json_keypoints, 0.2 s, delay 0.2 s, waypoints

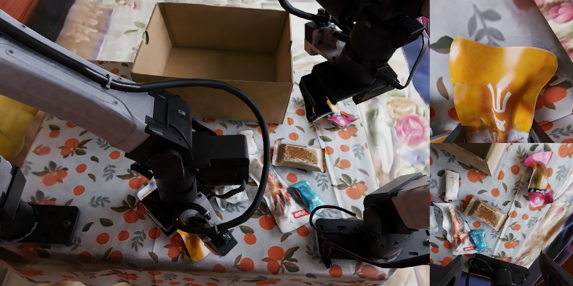R 168 -223 160, 16 -1 -99, 42 -90 8, 84. L 26 22 13, -1 0 -100, -73 68 1, 56. Camera -198 -43 557, 58 3 -81, 5 -100 0
{"right": {"points": [148.4, -221.2, 278.2, 146.1, -175.7, 155.7, 190.1, -269.5, 164.0]}, "left": {"points": [27.2, 22.3, 133.4, -2.2, 48.0, 13.7, 53.7, -3.9, 13.1]}}

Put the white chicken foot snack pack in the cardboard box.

{"right": {"points": [132.7, -191.3, 249.0, 121.4, -149.2, 126.1, 171.7, -238.1, 133.6]}, "left": {"points": [27.4, 25.8, 133.4, 0.3, 52.7, 13.9, 54.6, 3.7, 12.9]}}
